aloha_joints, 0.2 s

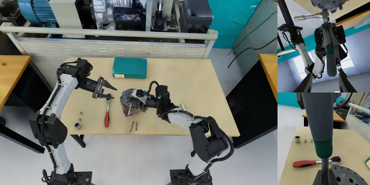R joints 26 99 54 29 -49 -22, 355 2 200, 24 95 -18, 96 -21 18, 10. L joints -12 113 114 -84 66 -74, 343 81 282, -14 -90 -40, 88 -30 37, 39. Camera -99 -23 948, 56 -2 -83, -2 -100 1
[-0.206, 1.967, 1.982, -1.471, 1.152, -1.283, 0.41, 0.452, 1.720, 0.949, 0.500, -0.855, -0.391, 0.10]

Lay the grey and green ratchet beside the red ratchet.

[-0.238, 1.979, 1.977, -1.420, 1.182, -1.371, 0.41, 0.470, 1.712, 0.957, 0.645, -0.897, -0.413, 0.00]
